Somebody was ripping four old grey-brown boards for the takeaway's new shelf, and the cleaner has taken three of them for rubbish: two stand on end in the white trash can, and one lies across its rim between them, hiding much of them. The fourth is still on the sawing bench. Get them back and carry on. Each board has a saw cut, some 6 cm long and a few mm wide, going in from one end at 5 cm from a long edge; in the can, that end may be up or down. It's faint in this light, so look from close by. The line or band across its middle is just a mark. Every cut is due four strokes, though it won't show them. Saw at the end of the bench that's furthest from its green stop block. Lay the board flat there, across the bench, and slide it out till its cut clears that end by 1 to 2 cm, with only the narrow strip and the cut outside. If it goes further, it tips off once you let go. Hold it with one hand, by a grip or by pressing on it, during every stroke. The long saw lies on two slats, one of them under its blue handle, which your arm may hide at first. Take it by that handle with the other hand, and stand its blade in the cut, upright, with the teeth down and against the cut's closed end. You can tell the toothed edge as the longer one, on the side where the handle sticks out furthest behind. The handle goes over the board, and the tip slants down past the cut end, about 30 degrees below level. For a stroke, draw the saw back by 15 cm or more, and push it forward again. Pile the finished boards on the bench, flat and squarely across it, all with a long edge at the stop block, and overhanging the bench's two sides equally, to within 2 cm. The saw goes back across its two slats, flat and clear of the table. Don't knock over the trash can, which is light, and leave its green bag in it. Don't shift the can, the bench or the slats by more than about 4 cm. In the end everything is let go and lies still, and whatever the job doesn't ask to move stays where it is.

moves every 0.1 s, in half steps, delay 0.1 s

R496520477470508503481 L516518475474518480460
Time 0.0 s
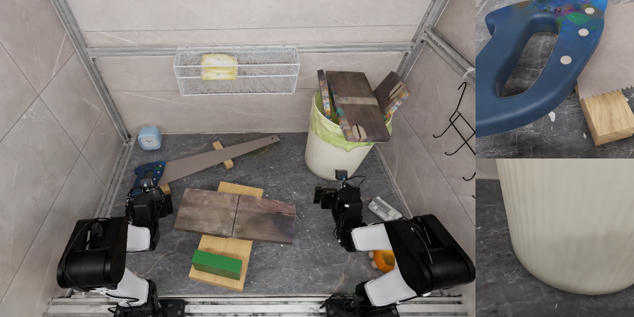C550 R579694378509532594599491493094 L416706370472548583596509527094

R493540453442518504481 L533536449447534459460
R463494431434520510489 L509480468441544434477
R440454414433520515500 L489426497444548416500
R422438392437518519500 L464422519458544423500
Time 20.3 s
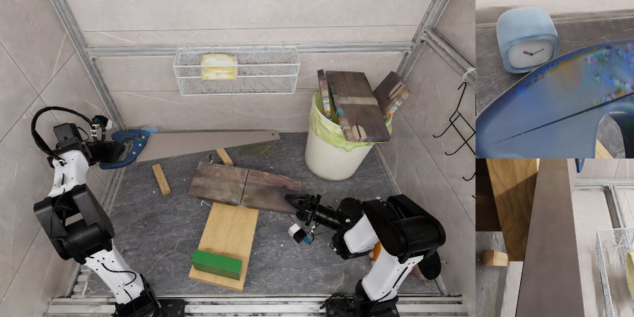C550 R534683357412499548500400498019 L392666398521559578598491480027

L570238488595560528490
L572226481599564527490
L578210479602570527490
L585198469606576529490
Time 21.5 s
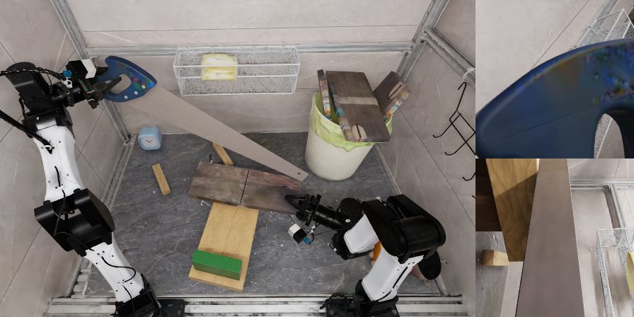C550 R534683357412499548500400498019 L418595398579497561548565441027

L542464487512504505490
L523466487510498502490
L509466486508496500490
L504466486507494499490
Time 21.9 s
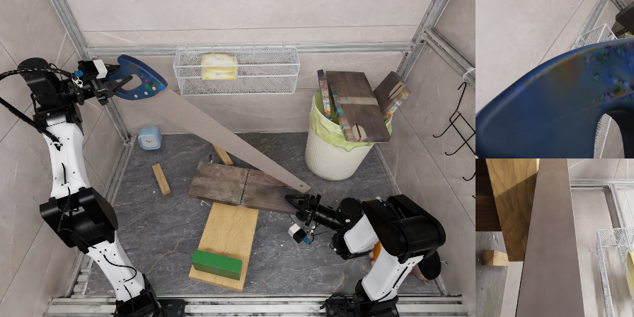C550 R534683357412499548500400498019 L424594398584496555542569441027

L504466486504494499490
L504466486503494497490
L504466486503494497490
L504468486503494497490
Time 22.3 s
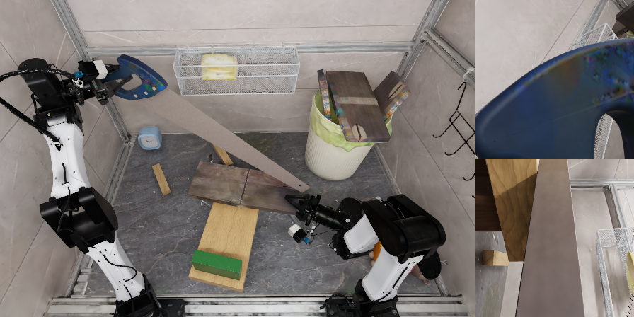C550 R534683357412499548500400498019 L424594398584496555542570442027

L504470486506494500490
L505474488506496500490
L503482492
L500492497
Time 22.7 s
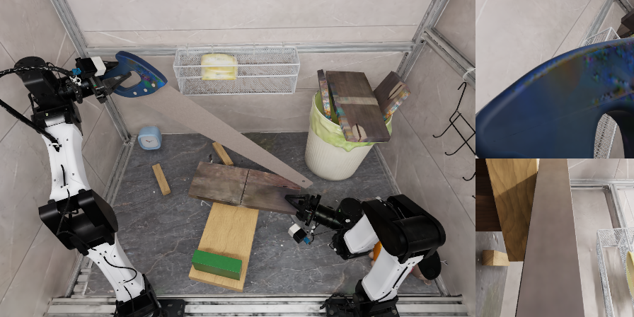C550 R534683357412499548500400498019 L425591397583495556543570443027

L498500504
L497502505
L498502504
L498504504
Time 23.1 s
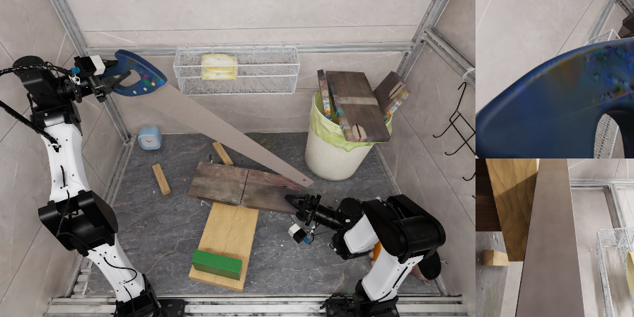C550 R534683357412499548500400498019 L425590396582494556543570444027

L498504504
L498504504
L497504503
L497504503
L498504504
L500504503
L500504503
L498504504
L498504504
L508510506504498504490
L518516508508498506490
L528522507511498506490
L537526505511502506490
